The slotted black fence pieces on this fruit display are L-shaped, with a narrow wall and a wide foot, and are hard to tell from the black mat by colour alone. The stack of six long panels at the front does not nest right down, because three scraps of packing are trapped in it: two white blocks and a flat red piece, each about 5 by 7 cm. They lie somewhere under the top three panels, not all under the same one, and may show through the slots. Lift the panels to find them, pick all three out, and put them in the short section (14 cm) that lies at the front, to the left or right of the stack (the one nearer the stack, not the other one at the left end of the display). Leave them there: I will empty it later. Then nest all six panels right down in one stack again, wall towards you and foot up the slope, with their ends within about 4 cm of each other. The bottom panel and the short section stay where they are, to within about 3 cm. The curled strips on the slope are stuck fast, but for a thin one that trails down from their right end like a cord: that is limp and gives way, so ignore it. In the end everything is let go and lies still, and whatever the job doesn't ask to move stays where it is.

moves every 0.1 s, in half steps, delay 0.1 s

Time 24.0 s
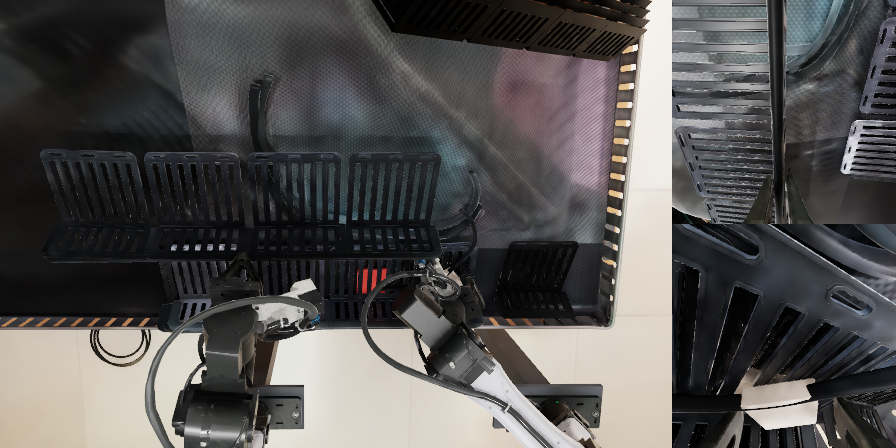C600 R560761176520595524585472544065 L473704202499583556500556417008

R494504500502506507460
R500498506505506504460
R502498507506506502460
R502498507506506502460
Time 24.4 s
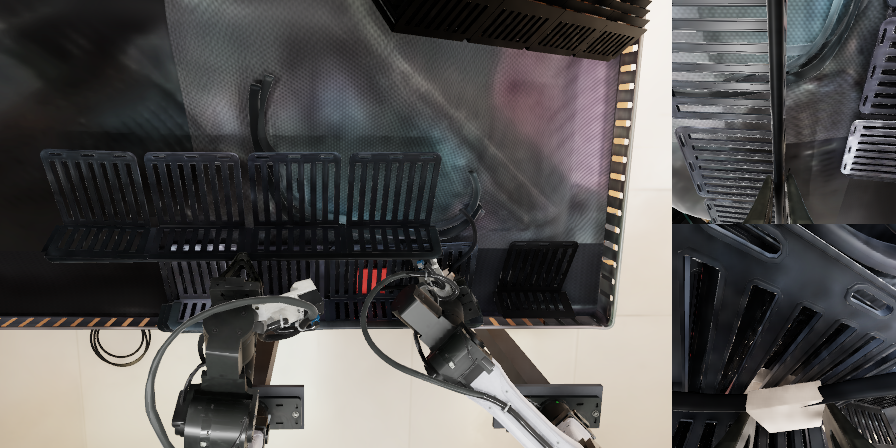C600 R558762176517596522586475544047 L473704202499583556500556417008

R502498507506506502490
R502498507506506502490
R502498507506506502490
R502498507506506502490
R502498507506506502490
R502498507506506502490
R502498507506506502490
R502498507506506502490
R502498507506506502490
R502498507506506502490
R502498507506506502490
R502498507506506502490
R502498507506506502490
R507480506507512506490
R512462503508518510490
R527436501509532519490
R540410499513544528490
R563394497517558542490
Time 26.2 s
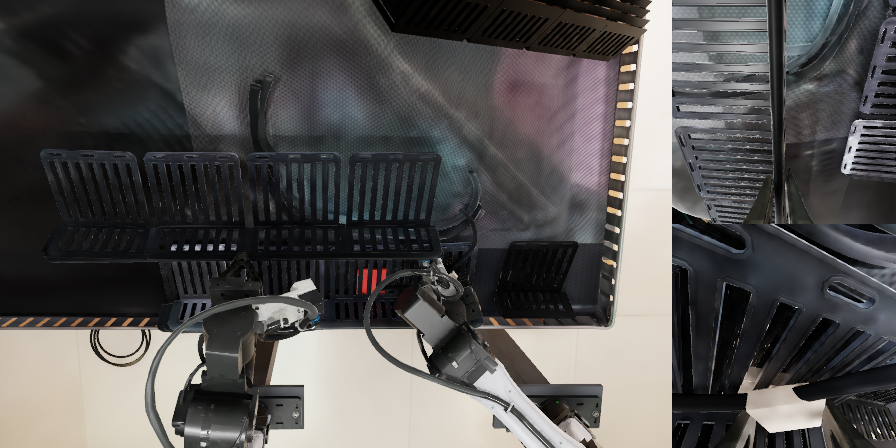C600 R561761175517596521590476537047 L473704202499583556500556417008

R571386493523564552490
R601402488522560550490
R617420489519554545490
R640446489514534531490
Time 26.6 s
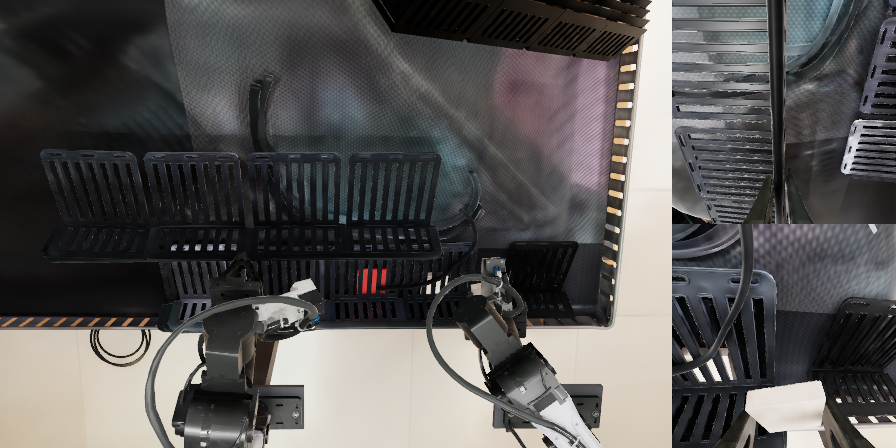C600 R577750174506597524600492506047 L473704202499583556500556417008

R650462492511516522490
R634488496511500513490 L510508488
R613508498510490509490 L520516474
R575538498511484505490 L544538438502500501493
